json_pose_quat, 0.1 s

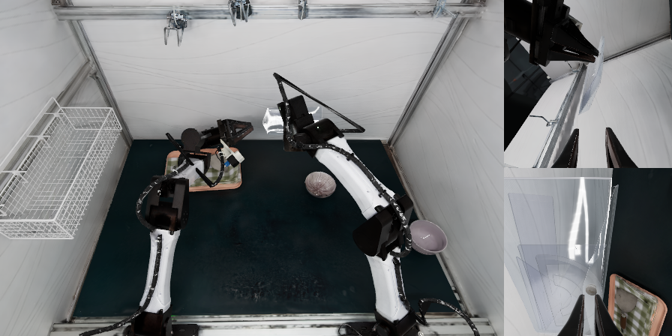R 520 -75 289, 79 -3 -61, -61 0 -79, 11. L 550 64 280, 13 -96 23, 47 -14 -87, 26. Camera -129 61 886, 64 -1 -77, -1 -100 0
{"right": {"position": [0.520, -0.075, 0.289], "rotation": [0.303, -0.627, 0.640, -0.324], "gripper": 0.011}, "left": {"position": [0.550, 0.064, 0.280], "rotation": [0.231, 0.099, 0.613, -0.749], "gripper": 0.026}}

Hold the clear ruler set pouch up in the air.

{"right": {"rotation": [0.302, -0.628, 0.640, -0.324], "gripper": 0.000}, "left": {"position": [0.551, 0.058, 0.283], "rotation": [0.271, 0.127, 0.605, -0.737]}}
